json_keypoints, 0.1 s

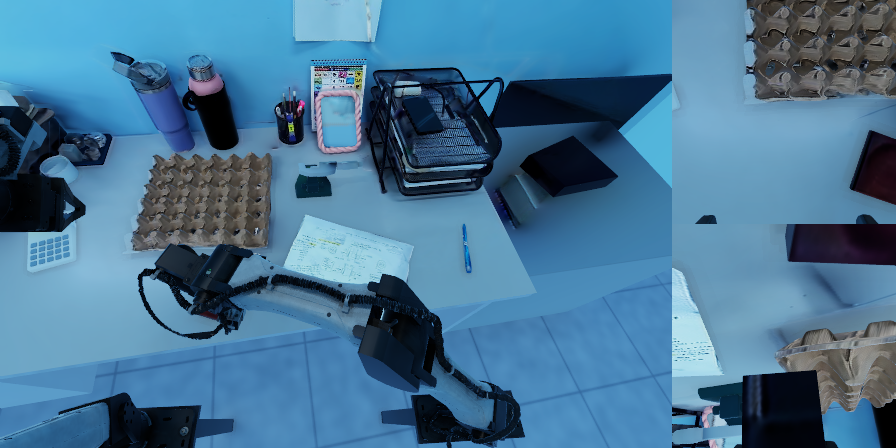R 296 121 100, 64 -8 -76, 20 98 7, 29. L 277 360 320, 49 1 -87, 1 -100 -1, 58. Camera 10 0 707, 53 -9 -84, -4 -100 7
{"right": {"points": [219.3, 130.0, 191.2, 291.3, 96.8, 97.9, 300.9, 145.0, 101.2]}, "left": {"points": [217.8, 358.3, 424.4, 277.0, 320.8, 319.5, 276.6, 398.8, 320.4]}}

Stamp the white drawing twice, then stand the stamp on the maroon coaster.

{"right": {"points": [193.2, 162.2, 186.8, 267.4, 154.3, 92.3, 268.7, 174.2, 93.8]}, "left": {"points": [218.0, 358.3, 424.3, 277.0, 320.5, 319.3, 276.6, 398.9, 320.1]}}
